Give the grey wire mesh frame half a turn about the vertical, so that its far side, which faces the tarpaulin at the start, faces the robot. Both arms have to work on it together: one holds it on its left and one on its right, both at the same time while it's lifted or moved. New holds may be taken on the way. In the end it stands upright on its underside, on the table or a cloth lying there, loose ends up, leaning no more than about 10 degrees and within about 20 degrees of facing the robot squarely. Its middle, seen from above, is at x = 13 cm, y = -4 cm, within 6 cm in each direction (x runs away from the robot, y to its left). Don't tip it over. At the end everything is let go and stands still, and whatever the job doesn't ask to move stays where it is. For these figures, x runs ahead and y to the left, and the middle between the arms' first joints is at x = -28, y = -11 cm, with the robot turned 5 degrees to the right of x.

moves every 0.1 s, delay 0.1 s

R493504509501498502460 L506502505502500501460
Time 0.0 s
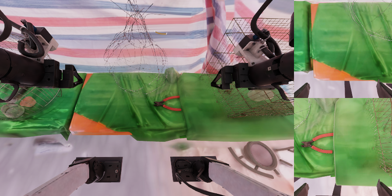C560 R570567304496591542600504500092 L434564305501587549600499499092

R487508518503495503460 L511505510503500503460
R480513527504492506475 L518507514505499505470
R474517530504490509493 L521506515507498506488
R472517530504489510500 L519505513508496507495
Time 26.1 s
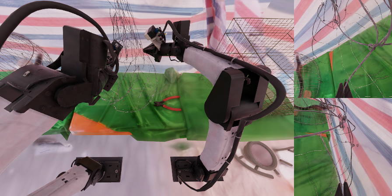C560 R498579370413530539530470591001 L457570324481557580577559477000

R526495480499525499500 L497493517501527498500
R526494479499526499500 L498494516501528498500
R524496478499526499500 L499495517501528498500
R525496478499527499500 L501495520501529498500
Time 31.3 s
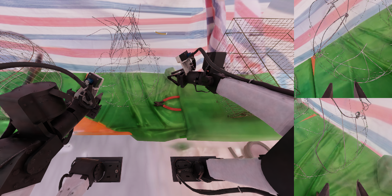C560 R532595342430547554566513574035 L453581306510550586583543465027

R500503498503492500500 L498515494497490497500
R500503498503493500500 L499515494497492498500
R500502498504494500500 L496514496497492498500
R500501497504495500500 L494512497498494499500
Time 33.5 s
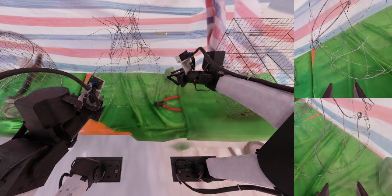C560 R532596343428546552563514576035 L452584304503552585587540472027

R501503496503496499500 L500502500
R501503496503496499500 L500502500
R501503496503496499500 L500502499
R501503496503496499500 L500502500
R501503496503496499500 L500502500
R501503497503496499500 L500502500
R501503497502497500500 L500502500
R500504497 L500502500
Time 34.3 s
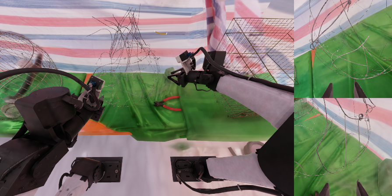C560 R532595342427545551561511578035 L452584304503552585587540472027

R500504497 L500502500
R500504498 L500502500
R500504498 L500502500
R500505498 L500502500
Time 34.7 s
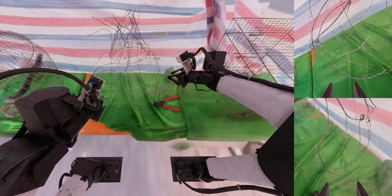C560 R532595342426545551561511579035 L452584304503552585587540472027

R500505498
R500505498
R500505498
R500506500499498501500 L503503498500498499500
R499508502498496501500 L507505495500496499500
R498510505498494502500 L512508492500491498500
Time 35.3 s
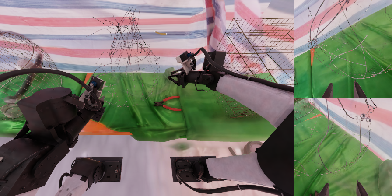C560 R532596342426545550560512579035 L453585304504553585587540471027

R496506509499491503500 L513508491501487498500
R496502511500490504500 L510508491502482498500
R495500510501490504500 L505508494502480498500
R496498508502491503500 L500505496503480498500
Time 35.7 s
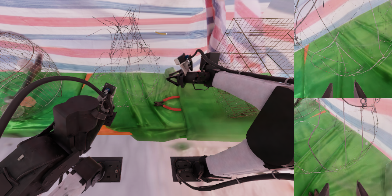C560 R532601345421545541554518582035 L462589300501555583588539474027

R494498508502492503500 L497503501504483497500
R493497508503494502500 L496501504504486497500
R492499507502495502500 L497501504504489497500
R492498504501496502500 L499500504503492498500
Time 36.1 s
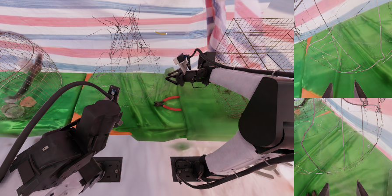C560 R531603347417543536548520586035 L463593299490555583592538486027

R490498504501497501500 L498500505503494498500
R489498503 L498500508503496499500
R489498505 L497501508502497499500
R488497505 L496501507
